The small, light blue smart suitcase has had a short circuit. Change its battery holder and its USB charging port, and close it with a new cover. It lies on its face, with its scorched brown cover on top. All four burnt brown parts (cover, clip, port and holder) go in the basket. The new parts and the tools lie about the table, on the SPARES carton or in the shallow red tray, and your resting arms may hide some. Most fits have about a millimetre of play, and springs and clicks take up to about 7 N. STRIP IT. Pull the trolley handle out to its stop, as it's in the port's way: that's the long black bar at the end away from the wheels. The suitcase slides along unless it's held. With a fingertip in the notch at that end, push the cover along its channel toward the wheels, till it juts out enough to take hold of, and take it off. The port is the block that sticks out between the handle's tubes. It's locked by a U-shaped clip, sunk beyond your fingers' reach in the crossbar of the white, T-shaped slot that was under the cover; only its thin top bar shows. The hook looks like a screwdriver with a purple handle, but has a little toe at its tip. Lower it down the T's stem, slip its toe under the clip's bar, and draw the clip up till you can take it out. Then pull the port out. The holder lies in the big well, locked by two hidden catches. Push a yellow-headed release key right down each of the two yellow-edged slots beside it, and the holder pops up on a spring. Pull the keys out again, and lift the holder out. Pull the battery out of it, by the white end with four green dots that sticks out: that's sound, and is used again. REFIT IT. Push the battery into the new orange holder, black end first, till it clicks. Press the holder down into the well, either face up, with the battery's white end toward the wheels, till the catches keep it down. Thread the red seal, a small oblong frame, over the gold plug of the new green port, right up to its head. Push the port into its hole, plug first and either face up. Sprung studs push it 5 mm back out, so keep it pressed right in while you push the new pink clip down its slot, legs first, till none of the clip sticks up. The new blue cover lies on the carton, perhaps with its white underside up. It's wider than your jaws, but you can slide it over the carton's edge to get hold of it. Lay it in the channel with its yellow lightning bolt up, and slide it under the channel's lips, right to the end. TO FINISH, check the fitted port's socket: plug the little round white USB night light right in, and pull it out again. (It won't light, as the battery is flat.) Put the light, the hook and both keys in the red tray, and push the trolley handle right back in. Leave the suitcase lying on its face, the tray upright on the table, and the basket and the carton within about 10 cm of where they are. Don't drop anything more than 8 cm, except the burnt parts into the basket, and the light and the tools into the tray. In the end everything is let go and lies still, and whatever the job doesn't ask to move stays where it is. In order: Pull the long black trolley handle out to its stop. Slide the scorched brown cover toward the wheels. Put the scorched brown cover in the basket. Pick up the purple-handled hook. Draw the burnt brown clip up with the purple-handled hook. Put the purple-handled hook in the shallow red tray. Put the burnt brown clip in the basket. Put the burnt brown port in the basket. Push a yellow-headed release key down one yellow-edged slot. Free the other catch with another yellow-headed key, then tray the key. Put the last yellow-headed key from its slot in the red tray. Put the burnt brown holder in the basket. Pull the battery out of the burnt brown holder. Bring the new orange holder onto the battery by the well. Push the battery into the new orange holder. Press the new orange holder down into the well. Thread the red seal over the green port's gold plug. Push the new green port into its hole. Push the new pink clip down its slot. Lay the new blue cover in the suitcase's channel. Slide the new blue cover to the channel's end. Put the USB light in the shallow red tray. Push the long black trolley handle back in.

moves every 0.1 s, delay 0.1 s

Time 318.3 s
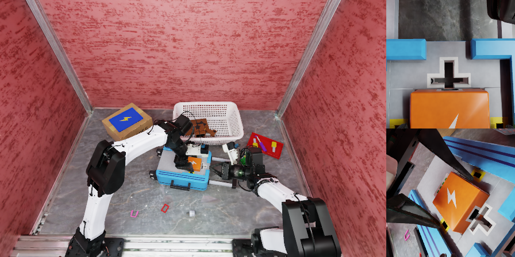C550 R520686356415538537552573545000 L503695365549586489484497401068

L497483504502499502460
L497488503502499501460
L495497500500499502460
L495500500500499502471
L496500500500499502480
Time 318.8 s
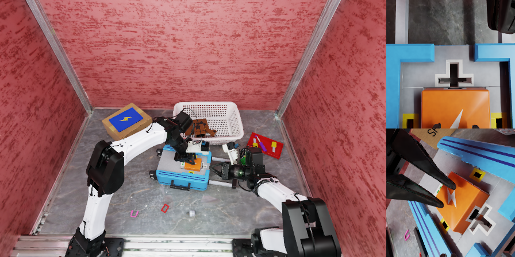C550 R520686356415538537552573545000 L503691366549587490484498401002

L496500501
L496505501
L496509501
L493518500500499504500
L491524499499499505500
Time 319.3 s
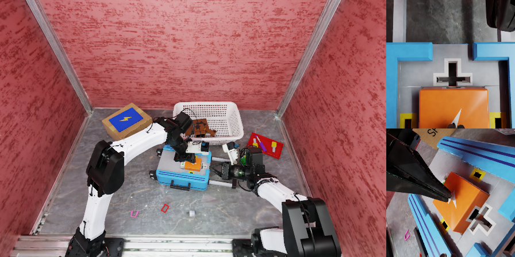C550 R520686356415538537552573545000 L503693366548587490484497401000

L492523500499499505500
L490525499498499506500
L489526498498499507500
L488528498498499508500
L487529497497499509500
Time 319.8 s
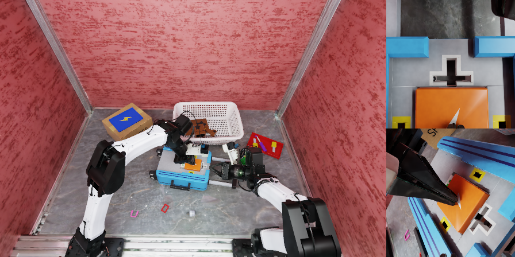C550 R520686356415538537552573545000 L503695366549587490484498401000

L486531497497498509500
L487533496496499509500
L487536496496499509500
L487536496496499509500
L487536496496499509500
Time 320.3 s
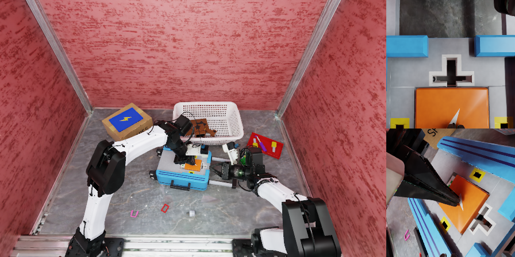C550 R520686356415538537552573545000 L503696366549587490484498401000

L486535496496499509500
L486534496496499509500
L486530496496499509500
L486528496497499509500
L486528496497499509500
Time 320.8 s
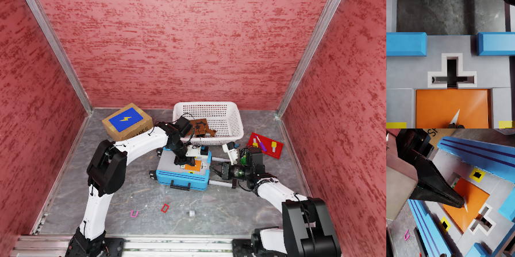C550 R520686356415538537552573545000 L503699366549587490484497401000

L487525496497499508500
L487521497497499508500
L487520496497499508500
L487520497497499508500
R507497504497503497540 L489518497497499507500
R514494508494507493540 L490517497497499507500
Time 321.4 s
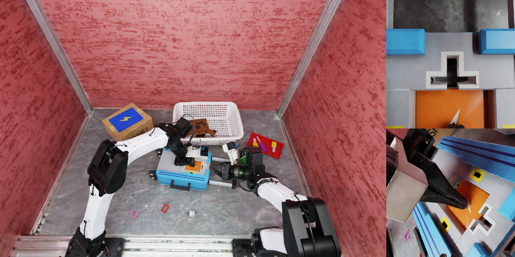C550 R520687356415539536552573544014 L503700366549587490484497401000

R522488514491511489540 L495509498499500503500
R529481520490515485519 L501500500500500500500
R533481520489516483512 L500491500
R535487516486517481500 L500481500
R536496513483518481500 L500471500
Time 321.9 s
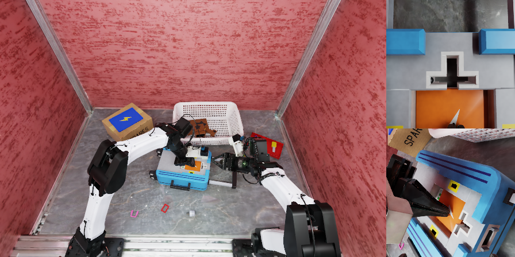C550 R529680363428554543567570525057 L503699366548587490484497401000

R536502512482518481500 L500465500
R536510511481518481500 L498466494505502496540
R536512511481519481500 L495471488510503493540
R535514511482519481500 L491471480516505490540
R536515512483520480500 L494460483523506485516
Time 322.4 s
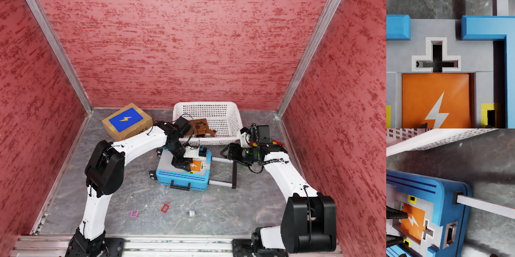C550 R540682369449576541583556497057 L498697362545589491484498401046

R535518512483520480500 L494456481524507486510
R534520512484520481500 L490459469520509491500
R527514508489515485500 L497465478516508493500
R523512507491513487500 L497470482516508496500
R521510507492512487500 L493477480515508500500
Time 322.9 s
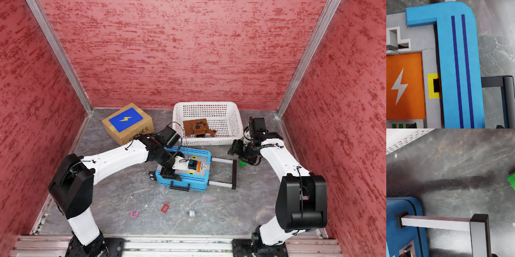C550 R550690372472591532588537472057 L491690351548587503476516404055

R521511511492513487500 L486484471513508504500
R516507508494510489500 L492482478511507502500
R516507507494510489500 L491489481511506502500
R517507507493510489500 L489499481511506504500
R518510510492511488500 L485508475511507506500
